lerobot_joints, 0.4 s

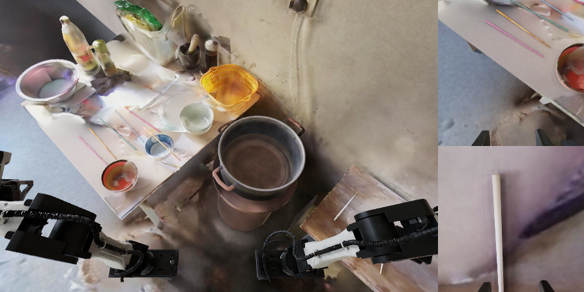R joints -83 103 67 -49 1 -51, 38 -565 48, 0 -9 -100, -53 -84 8, 35. L joints 81 97 96 -84 44 84, 165 522 252, 70 -5 -71, -8 -100 -1, 34. Camera -90 10 877, 52 -1 -86, 0 -100 2
{"right_j1.pos": -83.2, "right_j2.pos": 103.0, "right_j3.pos": 67.5, "right_j4.pos": -49.0, "right_j5.pos": 0.7, "right_j6.pos": -51.2, "right_grip.pos": 38, "left_j1.pos": 80.7, "left_j2.pos": 97.0, "left_j3.pos": 96.4, "left_j4.pos": -84.4, "left_j5.pos": 44.1, "left_j6.pos": 83.8, "left_grip.pos": 36}

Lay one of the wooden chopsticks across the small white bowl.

{"right_j1.pos": -83.2, "right_j2.pos": 105.2, "right_j3.pos": 65.8, "right_j4.pos": -49.5, "right_j5.pos": 0.6, "right_j6.pos": -51.2, "right_grip.pos": 39, "left_j1.pos": 80.7, "left_j2.pos": 97.0, "left_j3.pos": 96.4, "left_j4.pos": -84.4, "left_j5.pos": 44.1, "left_j6.pos": 83.8, "left_grip.pos": 37}
